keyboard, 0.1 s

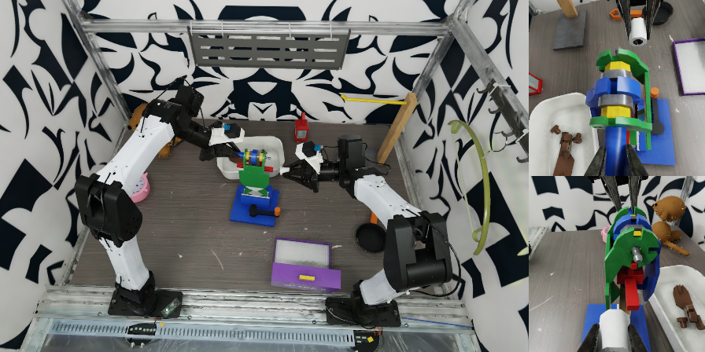R 66 692 489, -95 25 17, 17 -1 99, 20. L -80 657 529, 76 65 2, -15 21 -97, 15. Camera 925, 0 82 57, 100 0 0

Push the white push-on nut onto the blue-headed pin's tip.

R> r3 w4 j2 x20 L> x15
